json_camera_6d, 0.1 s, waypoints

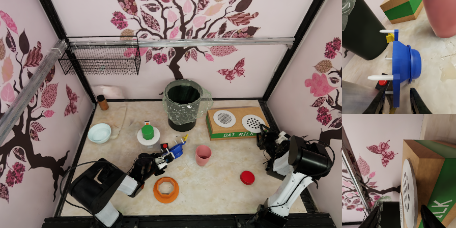R 469 82 956, -17 -72 68, 5 68 73, 54. L -29 213 915, 57 -29 77, 51 86 -5, 36. Camera 905, -1 -65 -76
{"right": {"position": [0.469, 0.082, 0.956], "rotation": [0.985, -0.153, 0.080, 0.047, 0.682, 0.730], "gripper": 0.054}, "left": {"position": [-0.029, 0.213, 0.915], "rotation": [0.641, -0.422, -0.640, 0.511, 0.858, -0.053], "gripper": 0.036}}

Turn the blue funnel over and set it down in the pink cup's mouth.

{"right": {"position": [0.465, 0.089, 0.967], "rotation": [0.983, -0.141, 0.122, 0.014, 0.707, 0.707], "gripper": 0.054}, "left": {"position": [-0.022, 0.205, 0.911], "rotation": [0.631, -0.408, -0.660, 0.511, 0.858, -0.041], "gripper": 0.036}}
